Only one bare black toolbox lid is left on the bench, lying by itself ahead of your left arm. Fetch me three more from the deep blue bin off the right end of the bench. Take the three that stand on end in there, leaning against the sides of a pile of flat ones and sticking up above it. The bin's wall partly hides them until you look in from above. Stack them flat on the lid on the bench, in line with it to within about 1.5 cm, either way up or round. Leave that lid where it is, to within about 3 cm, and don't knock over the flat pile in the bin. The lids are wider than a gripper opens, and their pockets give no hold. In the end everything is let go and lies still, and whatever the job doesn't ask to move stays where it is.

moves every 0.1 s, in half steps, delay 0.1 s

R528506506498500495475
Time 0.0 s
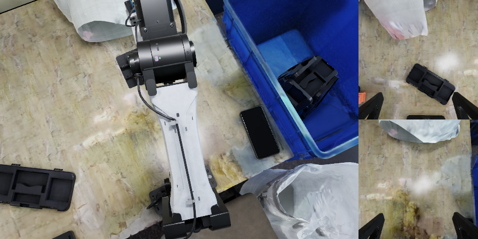C575 R484636322480588544590498544095 L365638262480589540591502542095

R555514514495500491475
R587522520491498485487
R601528524490494484500
R613530523488488483500
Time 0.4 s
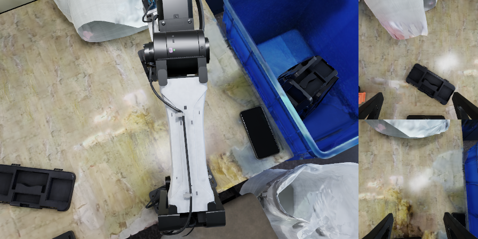C575 R495639325487590542592495540070 L365638262480589540591502542095

R619526524490484482500
R621524525492480483500
R621526525491478485500
R623528524493478486500
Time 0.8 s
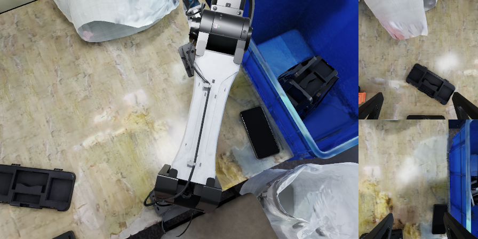C575 R517645329496594534591490540070 L365638262480589540591502542095

R623530524493476486500
R624530522495476487500
R626530527498476486500
R629532526498476486500
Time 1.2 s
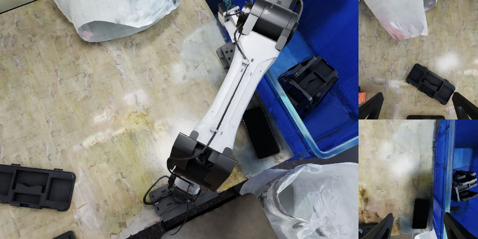C575 R539652332500596528588487545070 L365638262480589540591502542095

R629536526498476486500
R631540522498478486500
R631546521499478484500
R631552516499478484500
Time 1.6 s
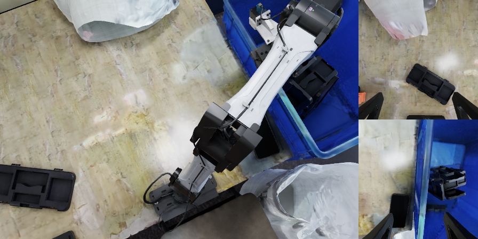C575 R561659335504597526584483551070 L365638262480589540591502542095

R631556516499478484500
R628566515498478486500
R624574513497480488500
R613588508496480489500
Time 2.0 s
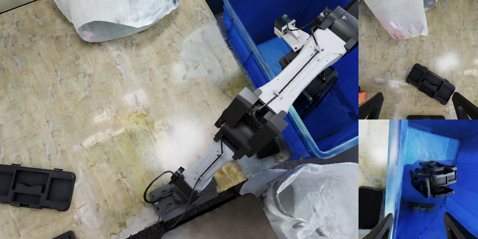C575 R582670337508597525579479558070 L365638262480589540591502542095

R605598506495480491500
R587604502494482495500
R575606504493484497500
R551598504494488499500
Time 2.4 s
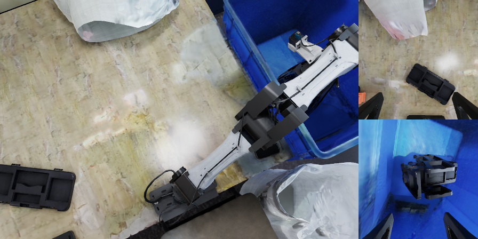C575 R597687337509597522574479564070 L365638262480589540591502542095

R536590503493490501500
R519570502495494502500
R509560500494496504500
R505540498
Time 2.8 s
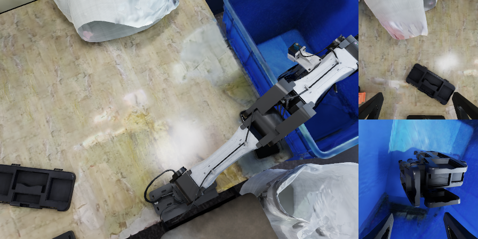C575 R602700338507598519571481567070 L365638262480589540591502542095

R501528494
R497522492
R497518492
R495518491497498505500
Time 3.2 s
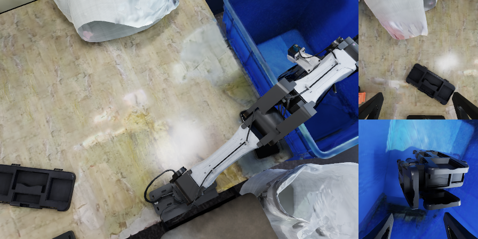C575 R603702338508598519571481568070 L365638262480589540591502542095

R495518491497498505500
R494518493497498505500
R494516493
R494512495
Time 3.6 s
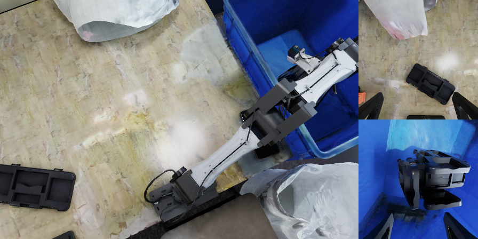C575 R604703338508598519571482568070 L365638262480589540591502542095

R493506497
R496500500
R497496503
R498494504
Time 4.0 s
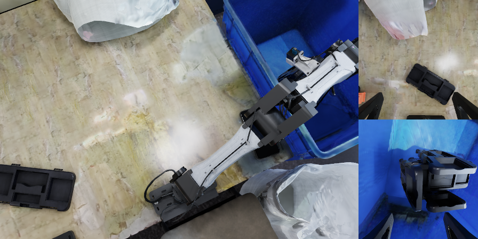C575 R603705337506598518571483569070 L365638262480589540591502542095

R500494504
R501494503
R501494503
R501494503
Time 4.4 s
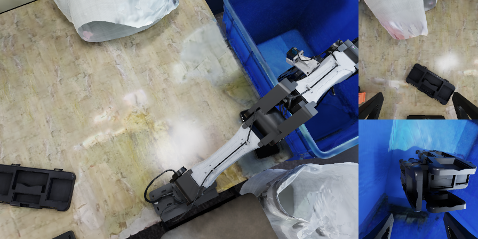C575 R603705337506598518571483569070 L365638262480589540591502542095

R502496501
R502496501
R502496501
R504518500499502502500
R507542499497502503500
R511568496496502505500
R513584495493502506500
R513576495494502504500
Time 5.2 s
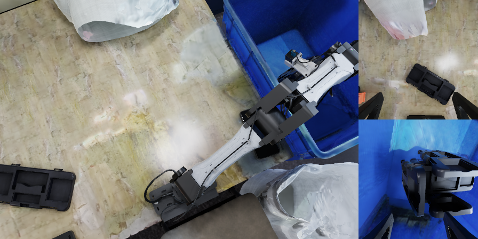C575 R603710337503599516571486569070 L365638262480589540591502542095

R512564499
R511546501498500499500
R510536502
R507538499497500501500
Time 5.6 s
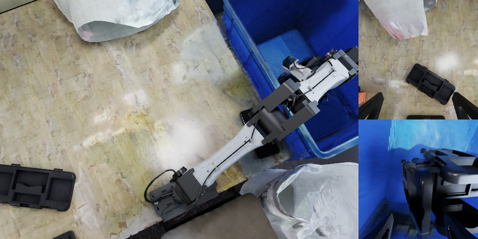C575 R604719337501599515572489568070 L365638262480589540591502542095

R503538497
R502536496
R503528497
R504526500498500499500
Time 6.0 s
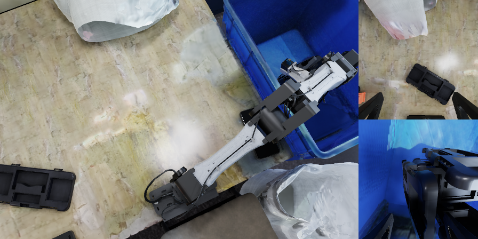C575 R604724336500599514572490569070 L365638262480589540591502542095

R503530497
R500532496
R500524496
R502518496
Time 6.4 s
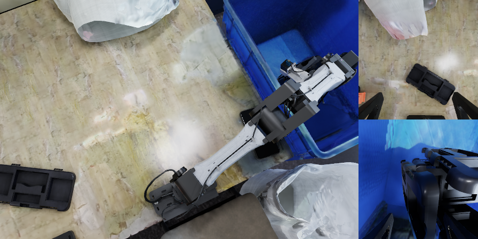C575 R604726337500599514572490569070 L365638262480589540591502542095

R500514496
R498516495
R498516495
R498516495
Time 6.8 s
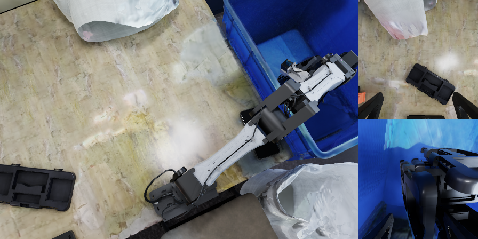C575 R605726337501599515572489568070 L365638262480589540591502542095

R496514494
R498510495
R500504496
hold
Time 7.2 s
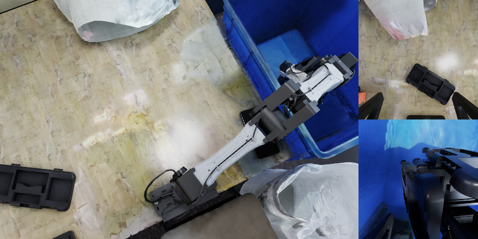C575 R604728337500599514572490569070 L365638262480589540591502542095

hold
hold
hold
hold
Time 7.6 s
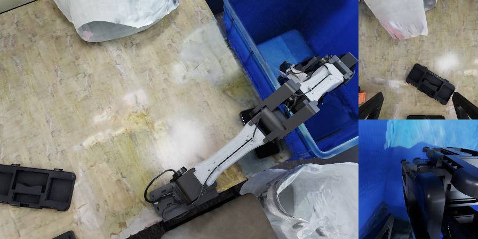C575 R604728336500599513572491569070 L365638262480589540591502542095

R495496496497500503500
R491496491496500505500
R486496487492500507486
R483494485492500507486
R480494482491500509482
R478494481491500511489
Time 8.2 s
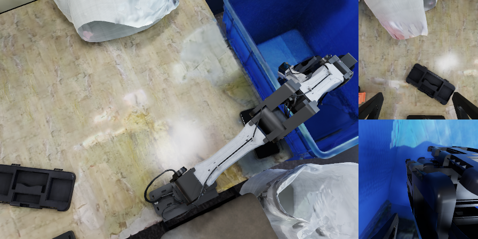C575 R603728334497599510572495569054 L365638262480589540591502542095

R478492481491500511486
R482492483493500510492
R486494487495500506460
R493494492498500504461
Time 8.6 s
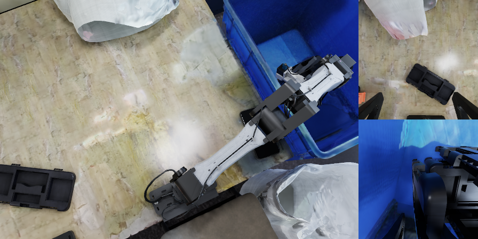C575 R600728332493600506572501569030 L365638262480589540591502542095

R494494495499500502480
R495494497499500502480
R495494497499500502480
R495494497
R495494497
R495494497
R495494497
R495478497
R493464497
R493436497503500499490
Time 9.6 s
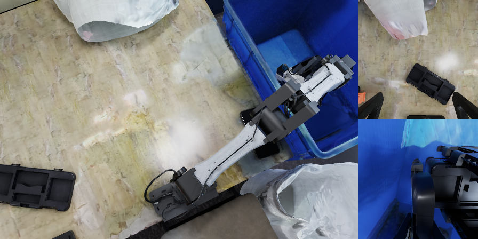C575 R599728331492600505572503569021 L365638262480589540591502542095

R497408501506498492490
R502372501511502490490
R503344497514504489490
R499328493518508489490
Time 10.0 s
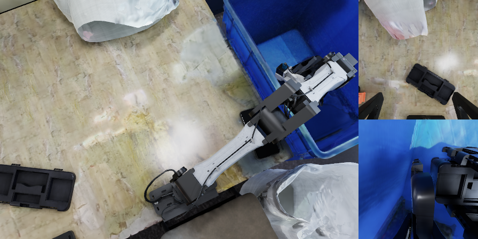C575 R597720329490599504572505569021 L365638262480589540591502542095

R490324489521512492490
R479324493528512491490
R468328498534512489490
R456332504539508483490
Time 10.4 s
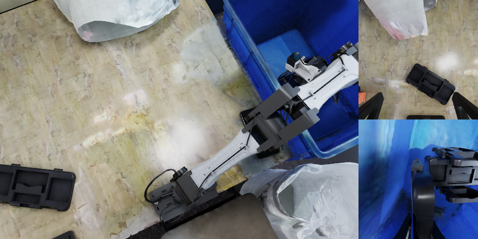C575 R596696326495599512575496566021 L365638262480589540591502542095

R453334511546506477490
R451338520551502471490
R452342528556500464490
R447352533558496460490
